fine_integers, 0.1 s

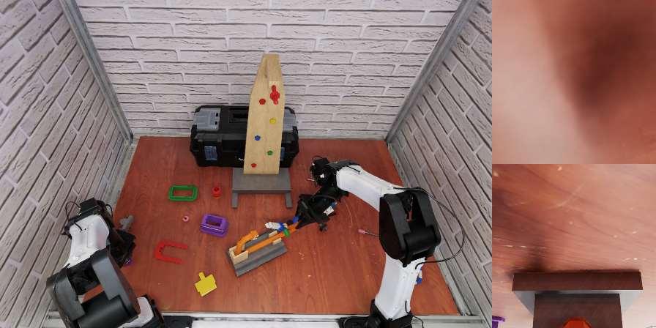R 293 -110 75, -27 54 -80, -90 -45 1, 16. L 177 421 58, 0 0 -100, 94 -34 0, 27. Camera -116 65 887, 63 -1 -78, 1 -100 1
29289,-11045,7455,-22971,14250,7716,1578,17680,42096,5821,25671,18093,-67,2748

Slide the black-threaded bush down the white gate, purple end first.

29286,-10999,7437,-22943,14231,7732,0,17681,42096,5823,25653,18102,-68,1939
